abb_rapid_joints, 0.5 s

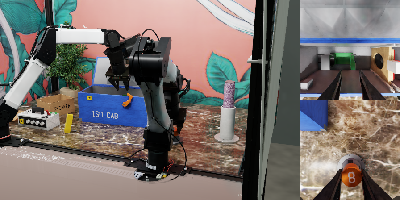R joints 5 61 30 -30 0 -2, 238 -280 42, 43 4 -90, 12 -99 1, 42. L joints -50 127 125 -70 -19 -48, 383 -11 147, 41 3 -91, 8 -100 0, 40. Camera -973 -642 518, 90 34 -27, 35 -94 0
T_ROB_R: MoveAbsJ [4.5,60.8,30.0,-29.9,0.0,-1.7], vmax, fine, tool0;
T_ROB_R: g_MoveTo 42.1;
T_ROB_L: MoveAbsJ [-49.8,127.2,124.8,-70.5,-19.1,-47.9], vmax, fine, tool0;
T_ROB_L: g_MoveTo 39.9;

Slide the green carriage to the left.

T_ROB_R: MoveAbsJ [4.4,60.8,29.6,-30.7,0.0,-1.5], vmax, fine, tool0;
T_ROB_R: g_MoveTo 67.9;
T_ROB_L: g_MoveTo 40.0;
